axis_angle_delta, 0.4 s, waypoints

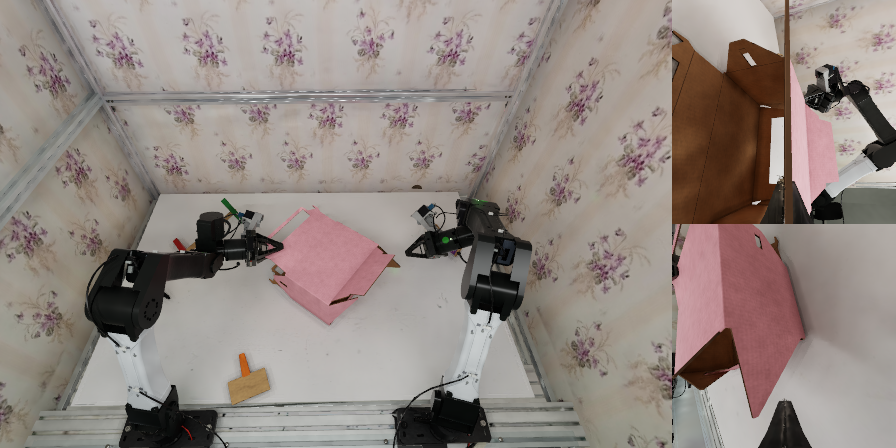R 407 -277 111, 10 79 -61, 43 -59 -69, 0. L 410 86 137, 20 -96 -20, -17 -23 96, 3. Camera -141 -57 885, 65 -1 -76, -1 -100 1

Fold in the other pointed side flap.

right position: -0.2 0.6 -0.4; rotation: 0.67 0.63 0.39 1.6
left position: -0.3 0.3 -2.2; rotation: 0.43 0.85 0.31 4.7; gripper: 0.0
